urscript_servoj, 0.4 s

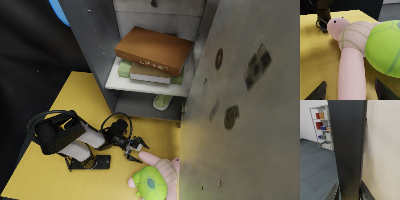R joints 175 44 78 -35 59 1, -149 -154 488, -45 90 0, 90 45 0, 28. L joints -53 86 6 42 58 34, 28 38 50, -42 -85 -33, -90 44 0, 71. Camera -165 -6 834, 55 2 -84, 0 -100 -2
servoj([3.0517, 0.7731, 1.3692, -0.6105, 1.0304, 0.0120]) # right
rq_move(177) # right
servoj([-0.9272, 1.5016, 0.1002, 0.7310, 1.0077, 0.5847]) # left
rq_move(58) # left

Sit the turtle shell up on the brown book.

servoj([3.0619, 0.7775, 1.3626, -0.6100, 1.0461, 0.0088]) # right
rq_move(255) # right
servoj([-0.9678, 1.6484, 0.0880, 0.8918, 0.9655, 0.5544]) # left
rq_move(56) # left
